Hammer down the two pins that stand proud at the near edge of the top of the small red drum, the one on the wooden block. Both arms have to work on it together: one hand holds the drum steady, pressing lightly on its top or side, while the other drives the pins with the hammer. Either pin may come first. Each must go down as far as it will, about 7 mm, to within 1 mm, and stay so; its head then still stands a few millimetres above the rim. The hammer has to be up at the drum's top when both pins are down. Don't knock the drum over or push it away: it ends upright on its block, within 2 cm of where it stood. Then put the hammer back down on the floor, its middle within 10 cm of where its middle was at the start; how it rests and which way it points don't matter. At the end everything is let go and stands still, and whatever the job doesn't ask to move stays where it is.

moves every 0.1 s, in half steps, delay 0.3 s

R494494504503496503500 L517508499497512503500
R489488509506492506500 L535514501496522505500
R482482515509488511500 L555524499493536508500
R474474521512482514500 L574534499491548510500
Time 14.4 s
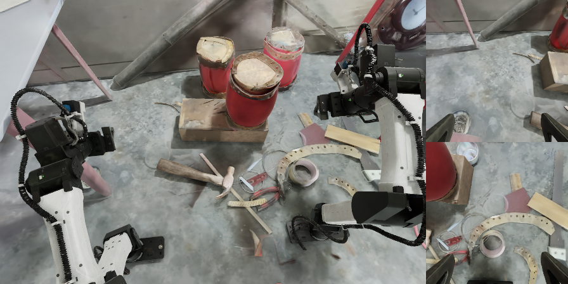C558 R583642367493589546599501513094 L409639349492554584600500510094

R472468529516480516460 L583538497488554511500
R468460534520476517460 L587538496488556511500
R466456535522476517460 L588540495488558511500
R463454536523474520460 L586546494486558510500
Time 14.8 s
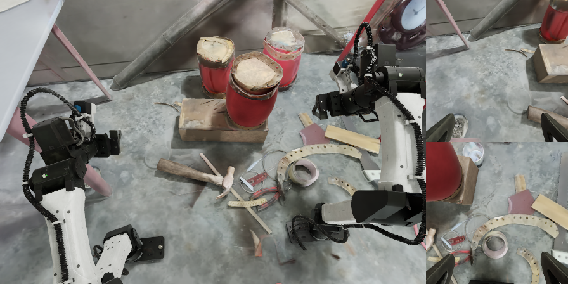C558 R581641368486588546598506517075 L417642350503557582600505493094

R461456538525474521460 L584550493486558510500
R461456538525474521475 L584550493486558510500
R461456538525474521492 L583550491488558511500
R462454538525472521500 L583548491489558509500
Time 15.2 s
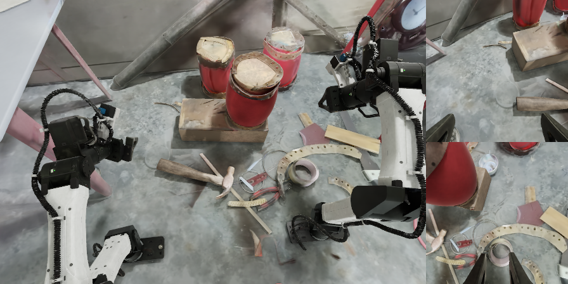C558 R576638372475583550595512527008 L428647350520562576594510466094

R462454538527472521500 L581550488487558508500
R461454538527472519500 L580550488487558508500
R459454537527472519500 L578552485487558508500
R459452537527472521500 L577550483487558508500
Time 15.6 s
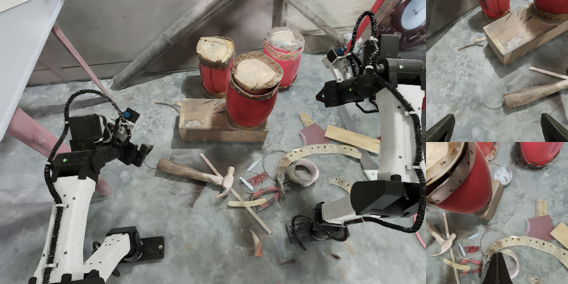C558 R572635376463577552591519537000 L440654351535567565580513442094

R456454538527472521500 L577552483487558508500
R454454538527472521500 L575552482487558508500
R455454536529472522500 L573550483487560508500
R455454536529472522500 L571546483489560507500
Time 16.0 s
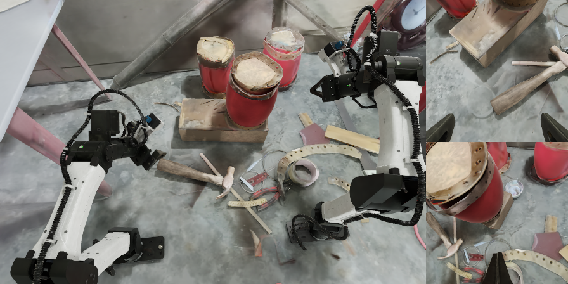C558 R567632381451570553585523547000 L451662351546574549561514422094

R453456535529470522500 L570542485489558507500
R451460535527470521500 L570536485492558506500
R449464534527470521500 L568536486492558504500
R448466532527468521500 L564540485490558505500
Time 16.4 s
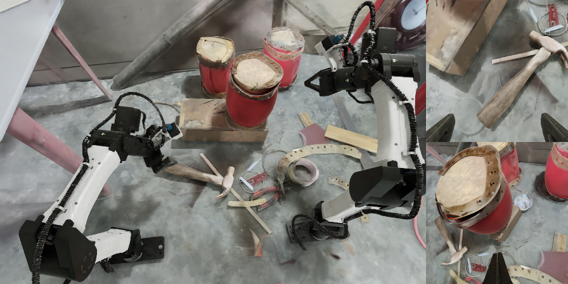C558 R563629386441560554578526556000 L460672350551581530537510408094

R448468530527470521500 L560542484488558505500
R453476527524472518500 L556540482488556505500
R460482519519476514500 L543526478489544501500
R466486514515478513500 L535522476490538499500
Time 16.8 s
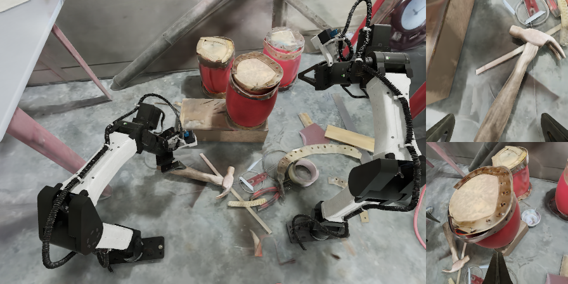C558 R558626391431550552570527566000 L469681351552584513511508401094

R469488511513480513500 L531518476488532498500
R472492510511482512500 L530518478488530498500
R472494508511484512500 L528518478485528500500
R477494505508486509500 L520508477486520498500
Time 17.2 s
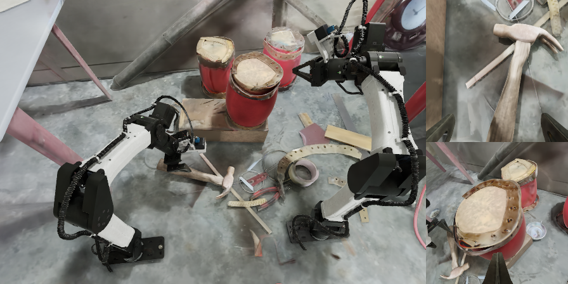C558 R555625394426544551564526572000 L474686351550587502493507401094

R477494505508486509500 L518504476486518498500
R479492506508486509500 L516506476486518498500
R477492505508486509500 L519508474486518498500
R477494505508486509500 L519512474485518500500
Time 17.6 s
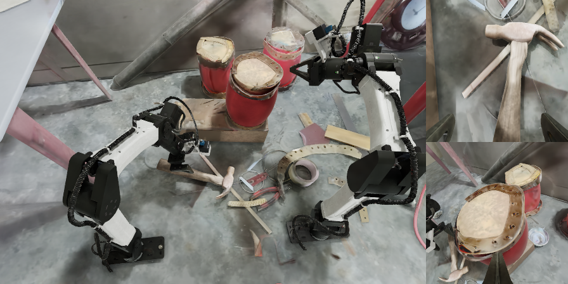C558 R553625395423541549562525575000 L477689351549587497484506401094

R477494505506486508500 L519512474485518500500
R480496504506488508500 L516506476486514498500
R480496502504488508500 L510502476486510498500
R483496501504490508500 L508498475486508498500
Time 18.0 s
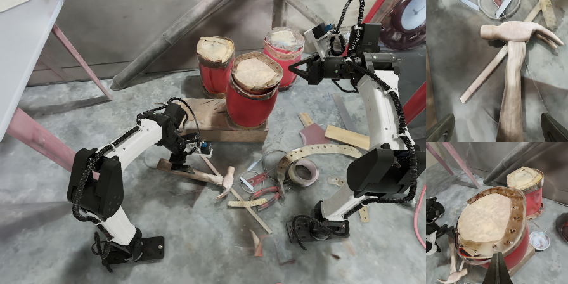C558 R552624396422539549559524577000 L478692351547588493477505403094

R484496499502490507500 L508496475486506498500
R484498499502490507500 L508496475486506498500
R484498497500490506500 L508498475486506498500
R488500498501492504500 L507498477486506498500
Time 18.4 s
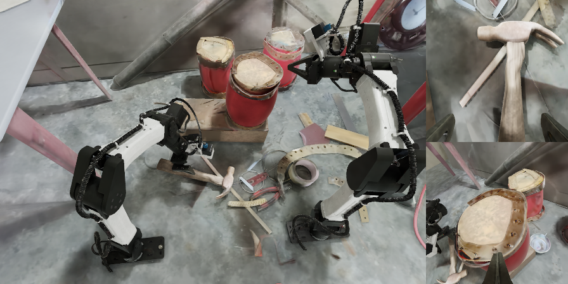C558 R552624396421538548559524577000 L479692351547588492475505403094

R492500499 L504498482490504499500
L502498488494502498500
L500498494
hold
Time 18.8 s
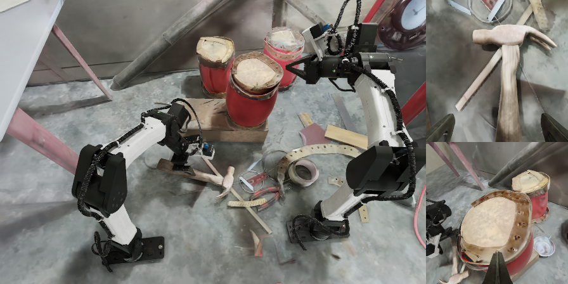C558 R550624396418536545555525579000 L480692349547587487473500404094

hold
hold
hold
R484498510 L516504501504498499500
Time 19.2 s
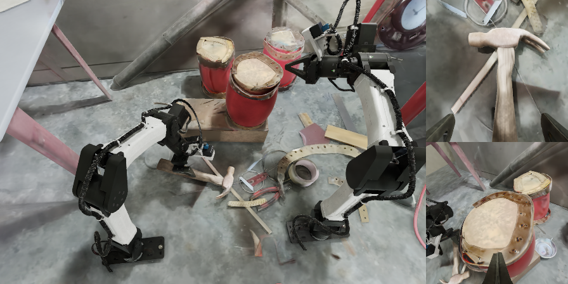C558 R550624396418535545554525580000 L480692348548587485472499404094

R466494521 L533510502508498496500
R454506532 L542530499509498497500
R454516540501506498500 L541550496509498497500
R476526534503510499500 L530564499508496496500
R493540527501512498500 L525570506507496498500
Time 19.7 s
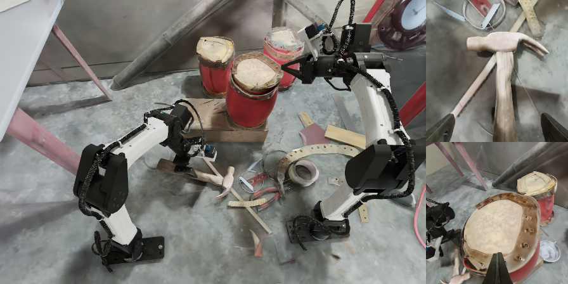C558 R544625397416535541551526582000 L484693347548587485470500405094

R508542521499514497500 L520574511505494497500
R510526516503512499500 L516574509504494499500
R510508509505510497500 L509566505502494501462
R511510506499512496500 L507556504502496501462
